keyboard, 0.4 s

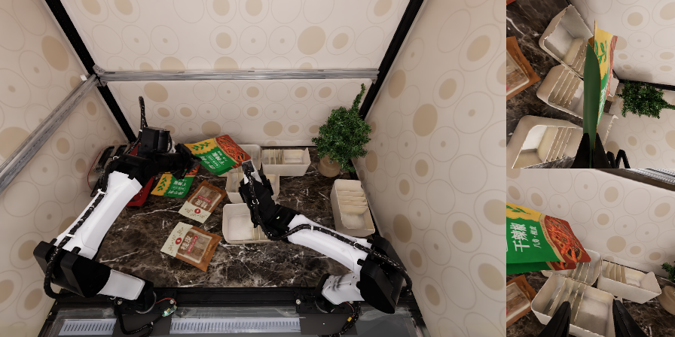R 1 609 465, -12 22 97, 96 -24 17, 41. L -192 580 507, 49 62 61, 52 -77 37, 3. Camera 889, 0 78 63, 100 0 0

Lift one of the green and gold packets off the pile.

R> d7 f22 w36 k6 e3 j2 x1 L> a43 f6 w14 i1 q7 l4 x3
